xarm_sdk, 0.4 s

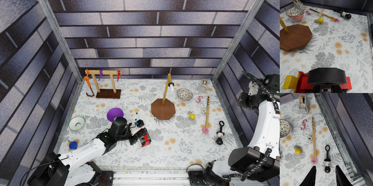R 290 -467 300, 49 -22 -84, -40 -91 0, 35. L 207 37 132, 30 -84 -46, -94 -34 0, 16. Camera -120 59 893, 63 0 -78, 0 -100 0
right.set_servo_cartesian([290.4, -466.6, 299.8, -179.8, -32.6, -23.9])
right.set_gripper_position(316)
left.set_servo_cartesian([207.5, 37.4, 132.1, -179.7, -62.7, -70.6])
left.set_gripper_position(144)

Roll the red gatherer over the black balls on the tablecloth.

right.set_servo_cartesian([290.4, -466.5, 299.8, -179.8, -32.5, -23.9])
right.set_gripper_position(320)
left.set_servo_cartesian([207.3, 36.9, 125.5, -179.4, -62.5, -70.3])
left.set_gripper_position(0)
